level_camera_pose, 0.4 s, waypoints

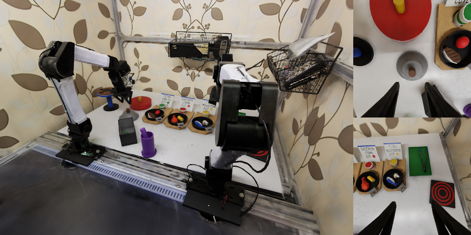R 209 322 642, 26 76 60, 91 1 -41, 68. L -302 419 873, 10 97 23, 91 0 -41, 52. Camera 533, 0 52 85, 100 0 0
R552581411526576560591501459068 L425605468510597523591500459052

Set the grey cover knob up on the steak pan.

R554583401520582553594499465068
